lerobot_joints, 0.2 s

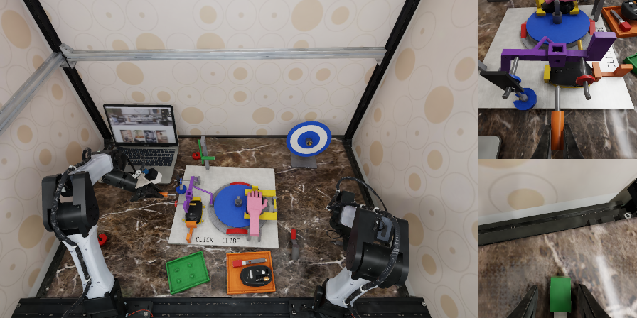R joints -17 93 38 -28 41 80, 199 -483 18, -12 -64 -76, -98 20 -1, 43. L joints 9 119 86 -69 51 108, 364 228 96, -1 -79 -62, -100 5 -4, 12. Camera -135 -54 879, 65 0 -76, -1 -100 0
{"right_j1.pos": -17.4, "right_j2.pos": 92.6, "right_j3.pos": 38.1, "right_j4.pos": -27.8, "right_j5.pos": 40.9, "right_j6.pos": 79.8, "right_grip.pos": 46, "left_j1.pos": 8.8, "left_j2.pos": 118.7, "left_j3.pos": 86.2, "left_j4.pos": -69.4, "left_j5.pos": 50.8, "left_j6.pos": 108.3, "left_grip.pos": 13}

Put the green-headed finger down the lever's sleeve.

{"right_j1.pos": -17.4, "right_j2.pos": 92.6, "right_j3.pos": 37.4, "right_j4.pos": -27.6, "right_j5.pos": 40.6, "right_j6.pos": 79.9, "right_grip.pos": 47, "left_j1.pos": 8.8, "left_j2.pos": 118.7, "left_j3.pos": 86.2, "left_j4.pos": -69.4, "left_j5.pos": 50.8, "left_j6.pos": 108.3, "left_grip.pos": 0}
